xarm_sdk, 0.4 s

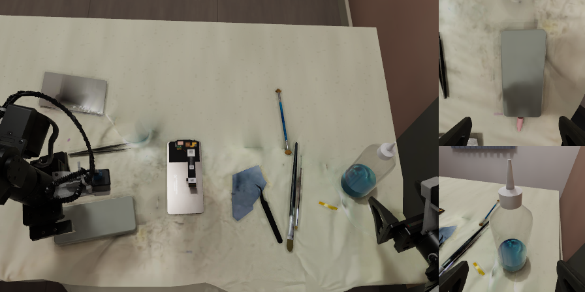R 237 -371 126, 90 32 -28, 33 -94 -2, 94. L 227 225 92, 8 -24 -97, -98 -18 -3, 94. Camera -19 -2 863, 43 -6 -90, -1 -100 6
right.set_servo_cartesian([237.2, -370.7, 125.9, -176.9, -73.8, 16.3])
right.set_gripper_position(850)
left.set_servo_cartesian([226.9, 225.0, 92.1, -178.1, -14.3, -79.9])
left.set_gripper_position(850)

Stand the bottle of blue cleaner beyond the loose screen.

right.set_servo_cartesian([237.0, -369.5, 128.5, -176.3, -74.3, 16.3])
left.set_servo_cartesian([220.5, 223.4, 93.0, -179.7, -14.7, -79.5])
